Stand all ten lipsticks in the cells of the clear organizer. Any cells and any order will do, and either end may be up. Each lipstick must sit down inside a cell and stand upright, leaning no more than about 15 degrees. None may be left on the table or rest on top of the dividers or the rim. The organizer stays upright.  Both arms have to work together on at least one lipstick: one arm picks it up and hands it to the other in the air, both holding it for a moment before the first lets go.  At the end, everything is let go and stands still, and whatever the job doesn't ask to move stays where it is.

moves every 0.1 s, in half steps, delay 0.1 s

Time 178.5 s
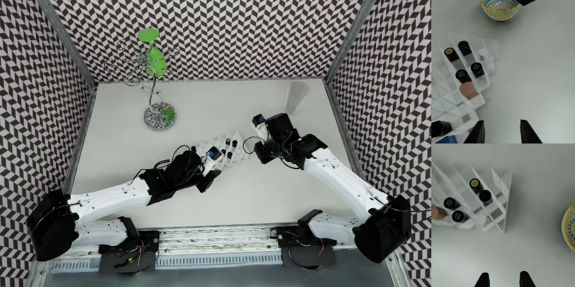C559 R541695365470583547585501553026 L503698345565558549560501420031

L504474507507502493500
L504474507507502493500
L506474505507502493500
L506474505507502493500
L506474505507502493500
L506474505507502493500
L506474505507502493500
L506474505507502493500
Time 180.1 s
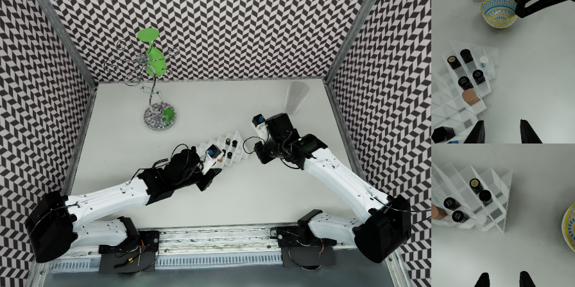C559 R541695365470583547585501553026 L503695346567556550559501419031

L501494501
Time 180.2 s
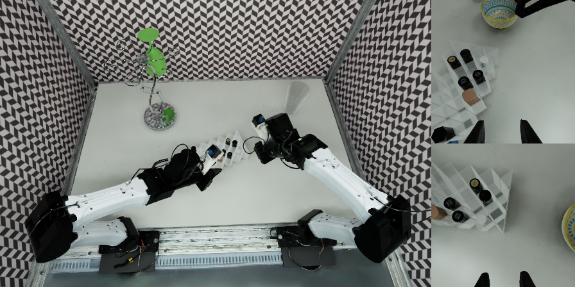C559 R541695365470583547585501553026 L503695346567556550559501419031

done
